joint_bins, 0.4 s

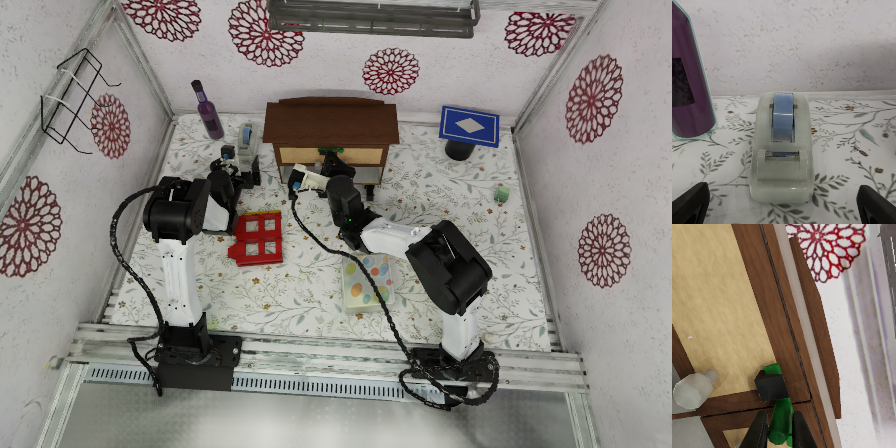R joints 43 113 64 39 29 -66, 449 17 191, 96 25 -10, 18 -29 94, 16. L joints -1 134 54 71 0 1, 543 289 45, 99 -3 -14, -3 -100 0, 91. Camera -122 -21 935, 46 1 -89, 5 -100 1

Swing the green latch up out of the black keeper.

127 125 129 122 127 163 40 128 128 128 128 128 128 250
